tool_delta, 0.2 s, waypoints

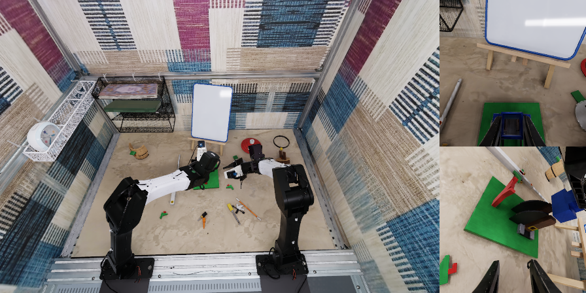R 26 837 506, -85 50 14, -24 -62 75, 30. L -86 772 544, -5 53 85, 100 -1 6, 24. Camera 902, -1 78 62, 100 1 0

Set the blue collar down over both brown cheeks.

R500500500500500500500 L501501505501503500476
